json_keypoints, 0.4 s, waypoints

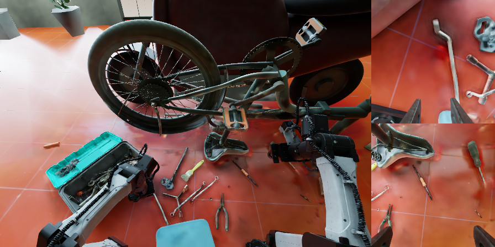R 277 -354 318, 48 0 -88, 2 -100 1, 94. L 213 220 135, 12 6 -99, 30 -95 -2, 35. Camera -79 33 887, 69 -1 -72, -4 -100 -2
{"right": {"points": [220.0, -354.4, 423.1, 276.1, -297.5, 317.0, 278.0, -411.5, 318.0]}, "left": {"points": [197.6, 213.3, 253.9, 220.9, 194.1, 134.6, 204.2, 246.4, 135.6]}}

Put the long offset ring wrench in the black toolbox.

{"left": {"points": [189.0, 160.3, 172.8, 200.2, 139.5, 52.6, 175.8, 182.6, 53.1]}}
